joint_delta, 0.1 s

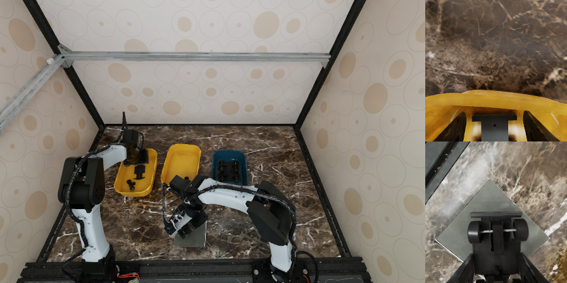R joints 58 109 78 -54 -14 -73, 158 27 51, -17 19 -97, 75 67 0, 50. L joints -3 119 80 -25 -5 -10, 484 297 22, 45 6 -89, 15 -99 1, 64. Camera -116 -44 866, 65 -2 -76, -2 -100 2

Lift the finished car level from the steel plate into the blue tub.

R426441514436513515495 L500500500500500500499
